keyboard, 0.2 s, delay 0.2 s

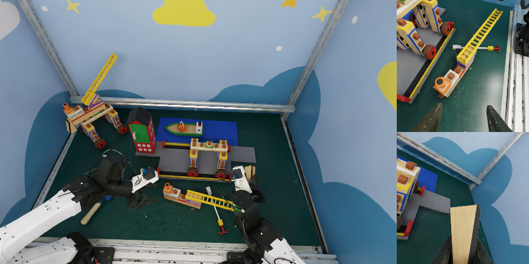R 219 715 359, 33 22 92, 79 -59 -14, 23. L -134 733 305, 77 62 14, 26 -11 -96, 54. Camera 901, 3 78 62, 100 -3 0

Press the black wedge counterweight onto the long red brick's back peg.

R> a16 r4 s6 q7 l4 x23 L> d10 r22 s7 k6 q2 x1
